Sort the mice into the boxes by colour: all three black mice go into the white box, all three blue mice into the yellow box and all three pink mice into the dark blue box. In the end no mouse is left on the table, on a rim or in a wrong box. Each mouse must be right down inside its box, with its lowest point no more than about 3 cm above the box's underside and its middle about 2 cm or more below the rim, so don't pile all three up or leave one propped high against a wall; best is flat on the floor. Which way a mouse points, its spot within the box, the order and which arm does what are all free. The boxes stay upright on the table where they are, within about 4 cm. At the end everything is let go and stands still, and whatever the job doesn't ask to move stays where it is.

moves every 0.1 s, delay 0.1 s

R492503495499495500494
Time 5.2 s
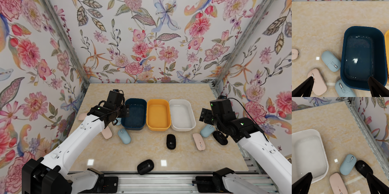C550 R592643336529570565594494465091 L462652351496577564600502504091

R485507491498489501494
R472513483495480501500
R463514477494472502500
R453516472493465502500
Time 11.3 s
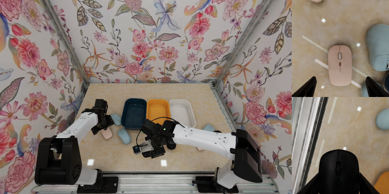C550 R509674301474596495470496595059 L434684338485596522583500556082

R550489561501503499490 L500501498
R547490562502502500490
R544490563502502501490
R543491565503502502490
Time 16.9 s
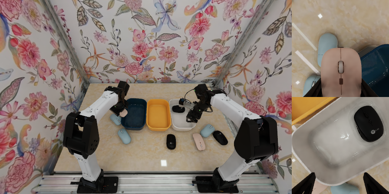C550 R573673349484598514557497582080 L461672364484595525557489581055

R526490455505549502500 L544496537504462496490
R526494455505549502500 L540499533504463497490
R524503456504546502500 L530505522501468499490
R523510458504544502500 L521509513499473500490
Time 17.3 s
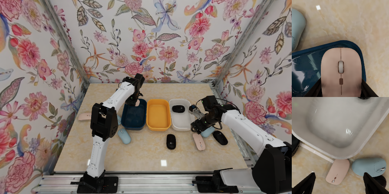C550 R581674329492598520590498544080 L481673384482594528522476594055

R519518471504535501500 L505512498496482502490
R515522482505528501500 L494513489493488504490
R509518498506518500500 L489506483493494504490
R506512506507511500500 L492500488495497504490
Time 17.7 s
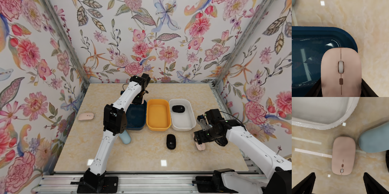C550 R585684317496599517599501517080 L483679386479595524507477597055

R504500513508506499500 L493497491497499503490
R504495513508504499500 L494495492498499503490
R504494511507503498500 L494495493498500503490
R504495509506502498500 L494494493498500503490
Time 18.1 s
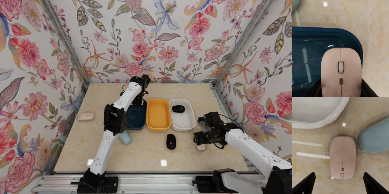C550 R585685318496598520599501513080 L483680385478595522506479598055

R504495507505502498500 L495493494
R504495506504502498500 L497494495
R504495505504501498500 L499493497
R503495504503501499500 L500495499
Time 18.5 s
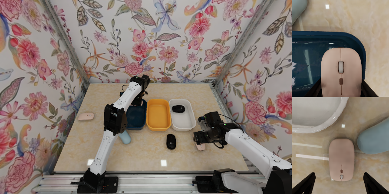C550 R586685319498598522599500512080 L482679384475595520506481598055

R501496503 L501496500
R501498502 L501497501
L501496501
L501497501
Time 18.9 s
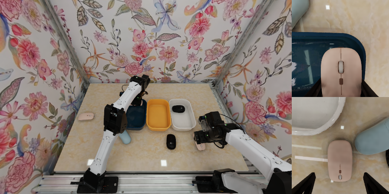C550 R586684320498597524599499511080 L481679384475595520506481598055

L501497501
L501498501
L501498501
L501498500
L501498500
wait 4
R498505510504499500500 L506510508503500498490
R497512521508499501500 L510521516505500496490
R498523515505498501500 L509537511502500498490
R498534503499498500500 L507548503497501499490
